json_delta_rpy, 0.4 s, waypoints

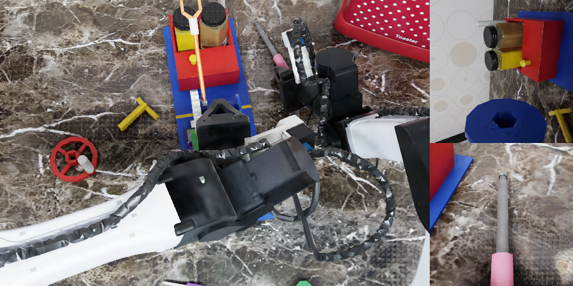R 468 -135 28, 77 36 -53, 43 -90 1, 32. L 287 -7 218, 87 7 -49, -49 -7 -87, 25. Camera 1 -2 853, 36 1 -93, 0 -100 -1

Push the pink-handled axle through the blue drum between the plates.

{"right": {"position": {"x": 9.9, "y": 3.8, "z": -14.6}, "rotation": {"roll": 0.3, "pitch": 0.2, "yaw": -0.4}, "grip": 0.33}, "left": {"position": {"x": 0.1, "y": -0.2, "z": 0.1}, "grip": 0.00}}
